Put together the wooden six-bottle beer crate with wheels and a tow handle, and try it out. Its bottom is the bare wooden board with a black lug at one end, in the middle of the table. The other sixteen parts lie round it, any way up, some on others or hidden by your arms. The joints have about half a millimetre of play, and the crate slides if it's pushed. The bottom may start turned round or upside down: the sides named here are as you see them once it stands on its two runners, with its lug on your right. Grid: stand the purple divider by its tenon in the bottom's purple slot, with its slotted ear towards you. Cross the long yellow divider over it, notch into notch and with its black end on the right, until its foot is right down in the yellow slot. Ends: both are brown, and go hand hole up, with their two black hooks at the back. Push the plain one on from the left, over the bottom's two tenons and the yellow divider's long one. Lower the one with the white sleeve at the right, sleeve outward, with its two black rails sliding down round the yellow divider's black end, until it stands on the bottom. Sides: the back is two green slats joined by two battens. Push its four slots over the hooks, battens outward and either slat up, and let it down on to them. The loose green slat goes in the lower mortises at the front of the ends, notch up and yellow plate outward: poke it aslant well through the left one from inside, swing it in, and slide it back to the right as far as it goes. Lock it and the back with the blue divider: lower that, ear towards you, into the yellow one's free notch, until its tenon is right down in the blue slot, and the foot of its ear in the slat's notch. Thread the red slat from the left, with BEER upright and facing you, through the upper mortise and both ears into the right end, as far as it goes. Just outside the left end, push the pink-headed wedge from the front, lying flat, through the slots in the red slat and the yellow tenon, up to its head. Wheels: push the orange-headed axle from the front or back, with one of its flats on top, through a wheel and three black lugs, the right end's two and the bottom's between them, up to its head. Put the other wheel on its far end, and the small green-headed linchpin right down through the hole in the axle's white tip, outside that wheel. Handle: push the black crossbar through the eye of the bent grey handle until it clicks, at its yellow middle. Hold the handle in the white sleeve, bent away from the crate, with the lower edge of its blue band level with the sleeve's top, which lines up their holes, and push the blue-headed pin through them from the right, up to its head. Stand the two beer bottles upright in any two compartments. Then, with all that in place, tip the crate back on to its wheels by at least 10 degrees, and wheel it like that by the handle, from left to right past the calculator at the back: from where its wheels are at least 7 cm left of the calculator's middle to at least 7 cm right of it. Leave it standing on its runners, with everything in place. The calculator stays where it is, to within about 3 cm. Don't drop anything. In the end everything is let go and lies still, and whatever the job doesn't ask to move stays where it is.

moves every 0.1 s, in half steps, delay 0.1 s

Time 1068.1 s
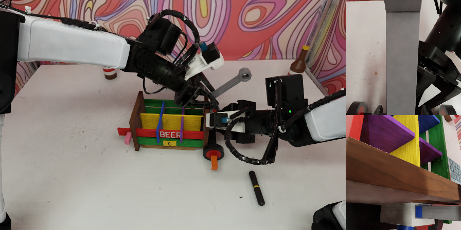C543 R528607361434550556507430571039 L526587362586551492492499400035

R522488471 L478484506
R518498464495494497500 L471478506
R519504460492494498500 L466470503
R519506460492496498500 L464460502502500497500
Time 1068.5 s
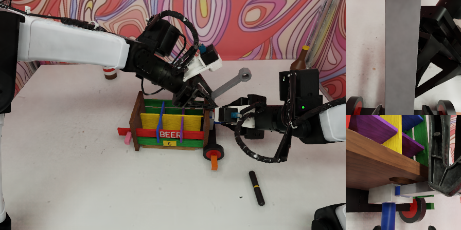C543 R533601361434547559509427568039 L524589362585553492493496400035

R520506458492496498500 L467452497501500494500
R514508460488498497500 L480448483502500489500
R511510460485500498500 L488452472499498486500
R503510463480502498500 L495456469496496484494
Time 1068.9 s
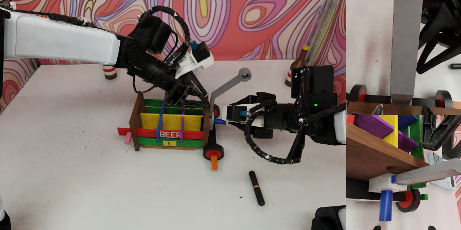C543 R536598358435547560509427568039 L519587361584553493495495400035

R503506467480506498500 L503454474494494483494
R502502473480510498500 L508450479495492481500
R506498478479516500500 L510448476494492478500
R507496476475522499500 L509448473494492478500
